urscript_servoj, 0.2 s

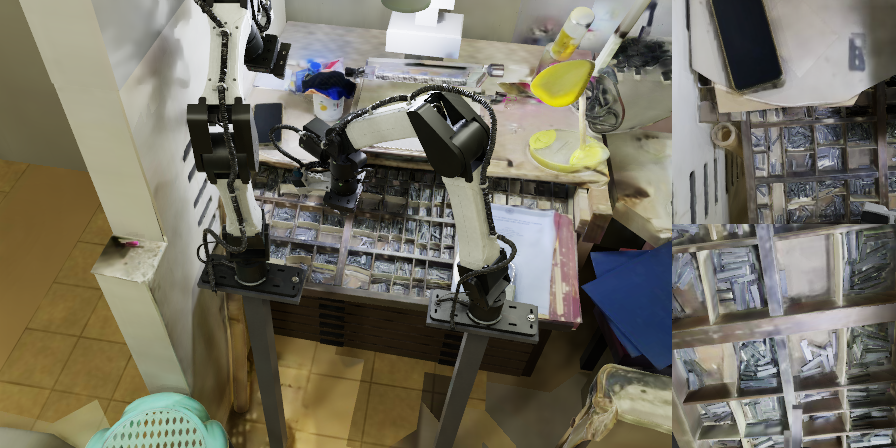R joints 60 111 74 -48 7 -25, 201 80 25, 15 2 -99, 98 -9 15, 5. L joints 12 77 98 -84 6 12, 276 269 307, 48 -1 -88, -3 -100 0, 94. Camera -726 -84 1020, 66 13 -74, 19 -98 0
servoj([1.0509, 1.9365, 1.2937, -0.8306, 0.1169, -0.4366]) # right
rq_move(241) # right
servoj([0.2090, 1.3391, 1.7139, -1.4605, 0.1094, 0.2044]) # left
rq_move(0) # left

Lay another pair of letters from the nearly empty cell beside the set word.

servoj([1.0199, 1.8105, 1.2926, -0.9025, 0.1416, -0.1869]) # right
rq_move(251) # right
